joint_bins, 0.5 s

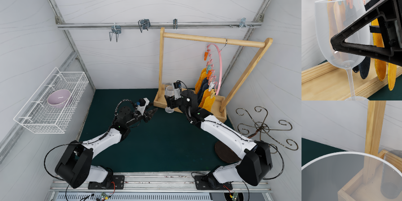R joints 33 83 69 -4 9 2, 406 -74 304, 88 37 -29, 39 -92 2, 71. L joints -29 80 42 39 27 0, 335 30 276, 55 -83 3, -83 -55 -1, 45. Camera -130 40 866, 66 1 -75, 0 -100 -1

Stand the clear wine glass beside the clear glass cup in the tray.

109 149 138 133 133 117 178 141 91 129 61 140 144 128
